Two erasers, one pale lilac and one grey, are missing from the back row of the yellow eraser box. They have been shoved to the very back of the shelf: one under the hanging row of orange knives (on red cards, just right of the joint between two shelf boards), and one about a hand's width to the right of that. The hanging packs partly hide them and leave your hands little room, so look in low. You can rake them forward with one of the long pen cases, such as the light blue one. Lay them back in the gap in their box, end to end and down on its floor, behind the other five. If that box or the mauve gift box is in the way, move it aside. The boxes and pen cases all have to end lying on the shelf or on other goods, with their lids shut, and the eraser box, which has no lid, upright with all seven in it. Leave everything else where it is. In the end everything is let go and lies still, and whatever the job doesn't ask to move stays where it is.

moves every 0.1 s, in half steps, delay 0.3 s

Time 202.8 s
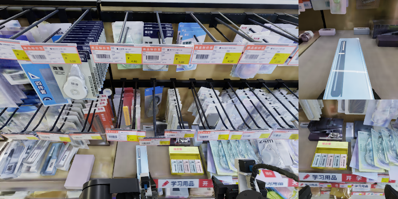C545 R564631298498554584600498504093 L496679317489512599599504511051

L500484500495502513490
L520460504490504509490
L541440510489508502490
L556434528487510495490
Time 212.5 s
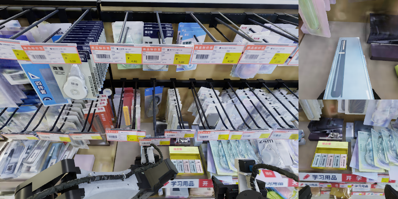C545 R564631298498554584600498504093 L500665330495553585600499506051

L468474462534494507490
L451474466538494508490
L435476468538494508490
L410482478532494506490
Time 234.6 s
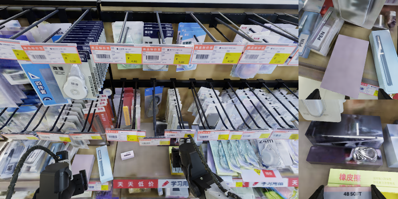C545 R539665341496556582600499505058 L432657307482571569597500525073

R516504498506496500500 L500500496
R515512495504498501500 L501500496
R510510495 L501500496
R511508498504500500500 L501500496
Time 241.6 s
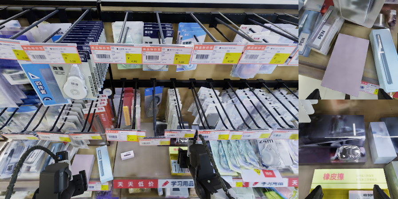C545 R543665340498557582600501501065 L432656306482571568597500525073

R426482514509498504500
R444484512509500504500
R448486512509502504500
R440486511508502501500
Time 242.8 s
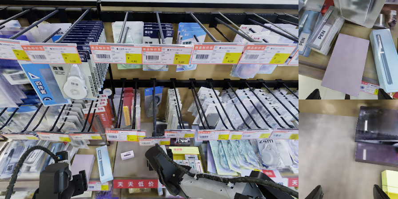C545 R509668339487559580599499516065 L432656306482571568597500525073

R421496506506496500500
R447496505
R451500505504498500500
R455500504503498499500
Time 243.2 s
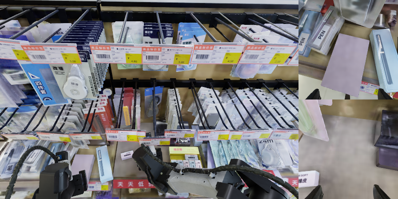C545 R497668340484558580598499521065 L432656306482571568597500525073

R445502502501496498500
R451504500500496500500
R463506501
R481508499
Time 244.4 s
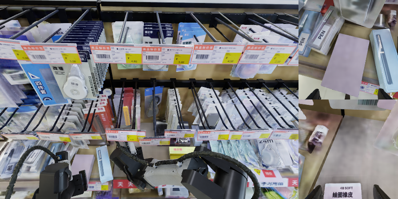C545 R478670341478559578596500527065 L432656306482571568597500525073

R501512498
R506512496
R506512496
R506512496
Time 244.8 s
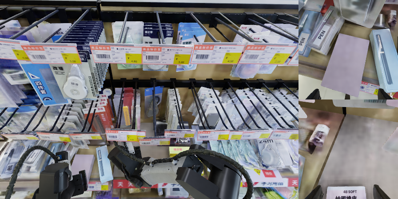C545 R476671342478560577596500528065 L432656306482571568597500525073

R506512496
R505512498
R505512498
R505512498
R505512498
R505512498
R505510498
R505506498
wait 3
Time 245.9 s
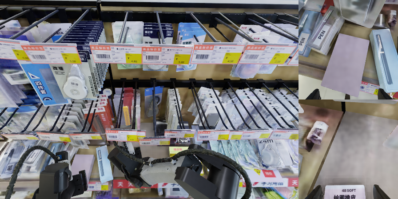C545 R477672342479561576596498528065 L432656306482571568597500525073

R499512497496500500511
R497520497492498499511
R495524496490498498506
R494524498490498498500
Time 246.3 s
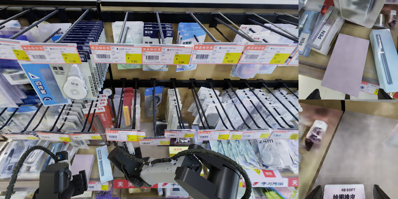C545 R477672342479561576596498527067 L432656306482571568597500525073

R493520502492498499500
R495518502492498499500
R496520505494500498500
R500518506
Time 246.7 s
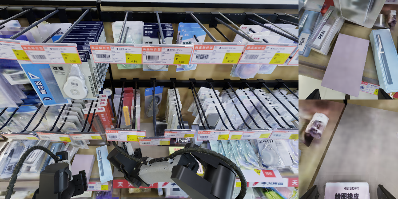C545 R476676341479565573596498529075 L432656306482571568597500525073

R502512505
R504506506
R502500505
R502500505
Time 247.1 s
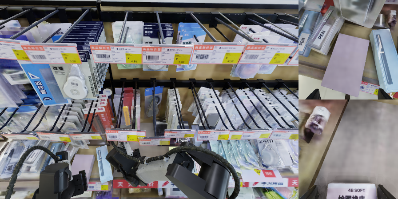C545 R475679341479567571595498530075 L432656306482571568597500525073

R502500505
R502500505
R502500505
R502500505
R502500505
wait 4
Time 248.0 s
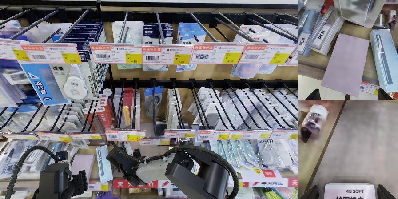C545 R475679341480567571596498529075 L432656306482571568597500525073

hold
R497498501499500502495
R497498501499500502495
R499498502500500500492
R500500500500500500492
R500500500498500499492
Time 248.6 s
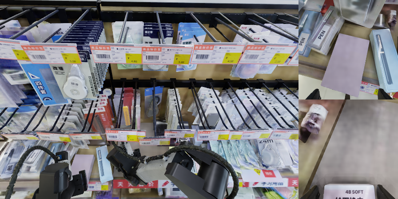C545 R475679341480567571596498529072 L432656306482571568597500525073

R500500500498500499492
R501500498498500499492
R503504497499500497492
R503504497499500497492
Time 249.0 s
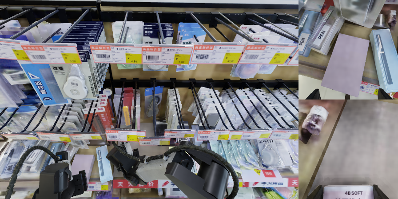C545 R475679342479567571596499529061 L432656306482571568597500525073

R505504498499500497492
R505502498499500497495
R505504498499500497506
R510484497505502498500
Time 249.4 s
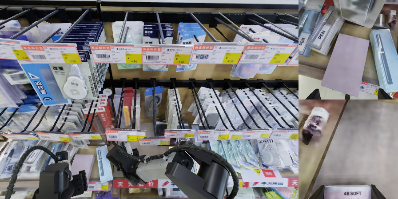C545 R475679342479567571596499529057 L432656306482571568597500525073

R515464495510502495500
R514428492519502501500
R514394492527502508500
R542402491527506508500
R571432489522508504500
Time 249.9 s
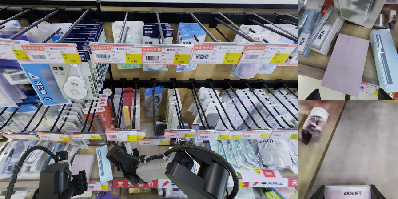C545 R475678342479567572596499529057 L432656306482571568597500525073

R585468492516510498500
R589484496512512496500
R594484502514514497500
R595482503515514499500
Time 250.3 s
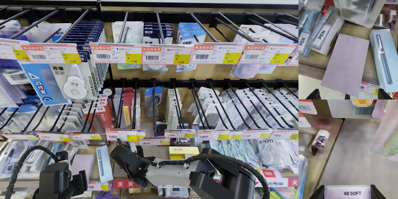C545 R480666340477558578596502527057 L432656306482571568597500525073

R595480503515512499500
R594480502514512501500
R589482503513510501500
R588486500513510501500
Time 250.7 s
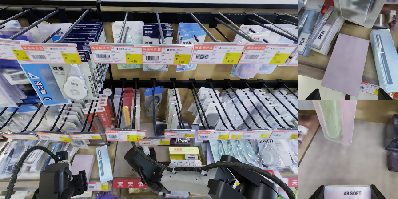C545 R495666340483557580598499521057 L432656306482571568597500525073

R586488499511508500500
R579492494511506500500
R578486498513506501500
R573482500516504504500
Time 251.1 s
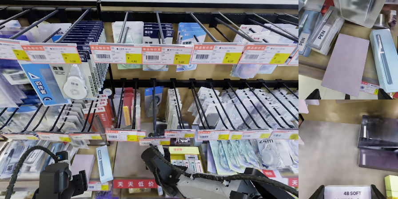C545 R510665340490554584599498513057 L432656306482571568597500525073

R567480505515504506500
R542482501513500505500
R528494500510498502500
R521506495504498500500
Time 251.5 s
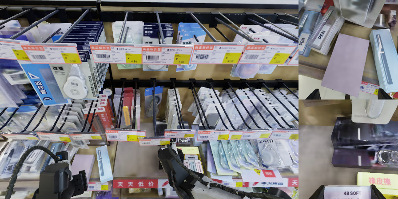C545 R524665340496550587600499506057 L432656306482571568597500525073

R526512495
R521508495503500499500
R517504496
R512502496506500500500
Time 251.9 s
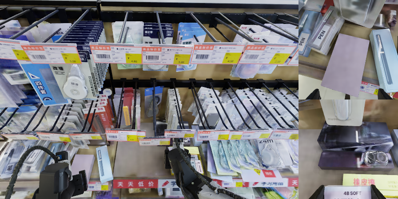C545 R531665341498548588600499503057 L432656306482571568597500525073

R515502495
R515502495504500500500
R517502496
R510498497
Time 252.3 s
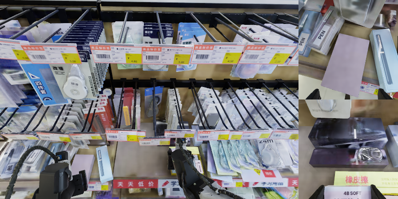C545 R534667341499549587600499501057 L432656306482571568597500525073

R504498495
R500496496506498500500
R500494496506498500500
R500494496
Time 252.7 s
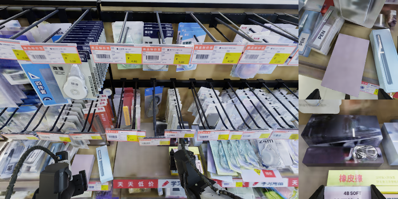C545 R536668341501550587600498500057 L432656306482571568597500525073

R500496496
R500496496
R501496496
R501496496
R501498496
R500498496
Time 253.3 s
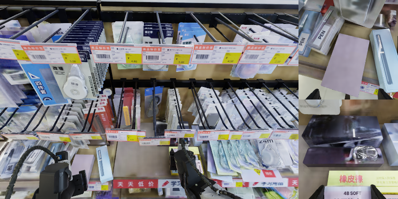C545 R536668341500549587600499500057 L432656306482571568597500525073

R500498496
R500498494
R502498494
R498494499510500502500
R496488505516500504500
R501508498512500502500
R507526492507502498500
R510540480498502495500
R512540475494502493500
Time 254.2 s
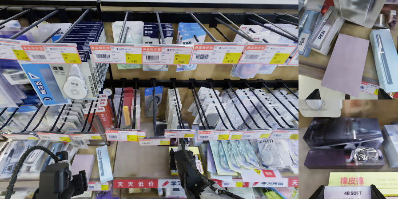C545 R536668341500547588600500500057 L432656306482571568597500525073

R509526476495500496500
R507536464485498494500
R504546457477496493500
R504550452475494492500
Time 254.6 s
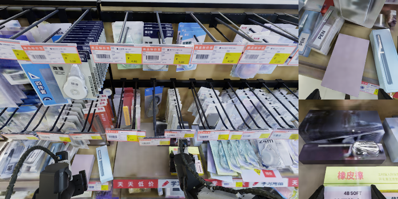C545 R537672340501547588600499499058 L432656306482571568597500525073

R504534474474498494500
R505518493473500498500
R504518495475500499500
R504520489481498499500
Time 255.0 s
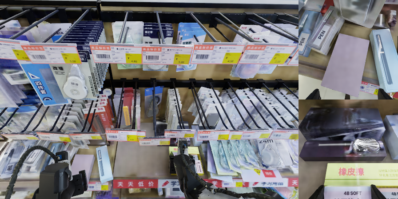C545 R536673339501549587600499500058 L432656306482571568597500525073

R503520482486498497500
R503520482490498498500
R505520483490498498500
R503520482490498498500
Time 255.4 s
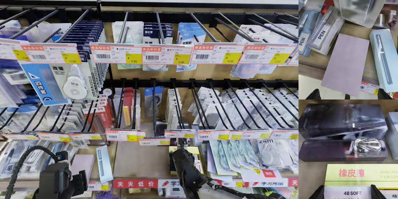C545 R536672340501555584600499499058 L432656306482571568597500525073

R505520483490498498500
R505520483490498498500
R505520483490498498500
R505520483491498496500
R505520483491498496500
R505520483491498496500
R505520483491498496500
R504508489499500497500
R503496497507500498500
R503494497509500499500
R503492497513500499500
R503494493511500498500
R504498491511500498500
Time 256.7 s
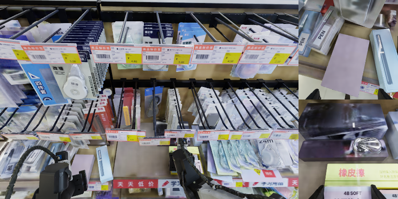C545 R536672340501555584600499499058 L432656306482571568597500525073

R505502487508500497500
R504506484506500496500
R503504486504500495500
R502504488
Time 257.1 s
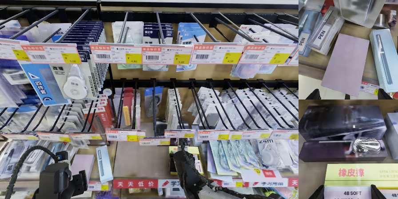C545 R536672340500552585600500499058 L432656306482571568597500525073

R504504489
R504504491
R504504491
R505504491
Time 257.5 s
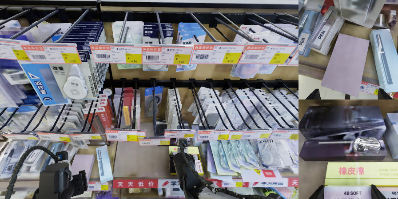C545 R536673339501551586600500500058 L432656306482571568597500525073

R505504491
R505504491
R504504491
R504504491503500497506
R505502491
R505502493
R504500495
R501498496
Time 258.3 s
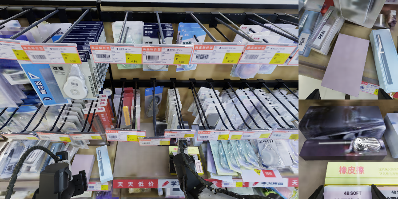C545 R536673339501551586600499500059 L432656306482571568597500525073

R501498496
R501498496
R501498496
R501498496
R503498497
hold
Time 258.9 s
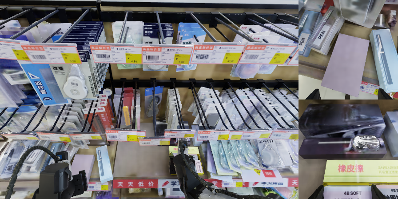C545 R536673338501551586600499500059 L432656306482571568597500525073

hold
hold
R500504500492500499500
R499510502481500499500
